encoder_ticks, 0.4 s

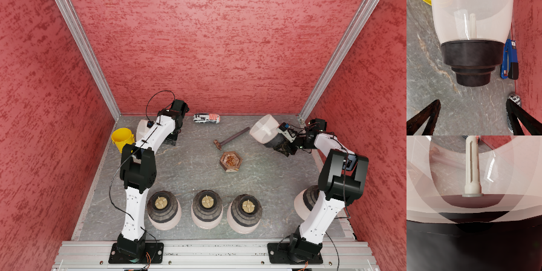R joints -18 115 84 -36 -41 -64, 465 -331 98, 47 54 -70, 80 -60 7, 77. L joints -17 125 114 -56 -24 -96, 508 220 121, 43 29 -86, 90 -15 40, 94. Camera -116 59 882, 62 -1 -78, 0 -100 1
1846,3356,3000,1641,1581,1320,77,1854,3474,3341,1406,1776,951,94

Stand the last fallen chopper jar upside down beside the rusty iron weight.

1843,3387,3107,1465,1543,1524,58,1854,3474,3341,1406,1776,951,95
